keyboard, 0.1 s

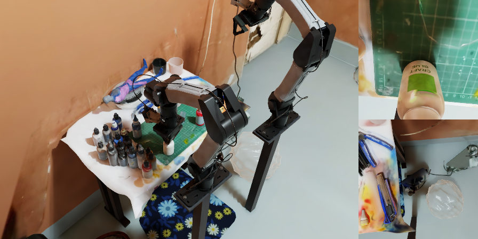R 248 716 1132, -30 90 33, 74 0 67, 92. L -36 939 762, 0 100 -1, 60 1 80, 25. Camera 1018, 0 74 67, 100 0 0

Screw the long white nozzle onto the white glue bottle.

L> a1 e11 x11
